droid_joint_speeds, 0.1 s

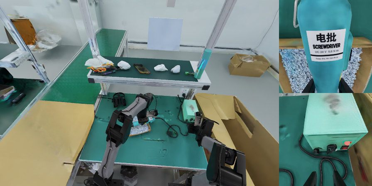R joints -19 87 36 13 -13 -10, 386 -317 70, 79 -3 -61, -5 -100 -1, 26. L joints -26 127 108 -71 0 45, 388 46 56, 0 1 -100, -95 -32 0, 37. Camera -94 55 858, 69 2 -72, 6 -100 3

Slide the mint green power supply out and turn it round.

[0.01, -0.05, 0.03, -0.11, -0.03, -0.04, 0.71, 0.00, 0.00, 0.00, 0.00, 0.00, 0.00, 1.00]
